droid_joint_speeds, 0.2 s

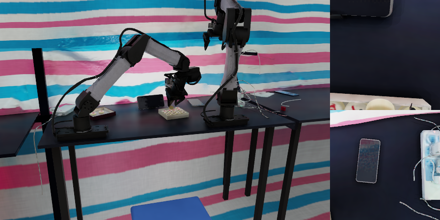R joints -14 77 99 -84 -6 -12, 274 -357 324, 49 -1 -87, 0 -100 1, 92. L joints -72 138 114 -63 -29 -84, 224 -119 45, 50 10 -86, 22 -98 1, 35. Camera -940 205 377, 93 -23 -29, -24 -97 0

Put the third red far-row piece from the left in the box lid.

[0.00, 0.00, 0.00, 0.00, 0.00, 0.00, 0.00, 0.00, 0.02, 0.04, -0.03, 0.00, 0.00, 0.62]
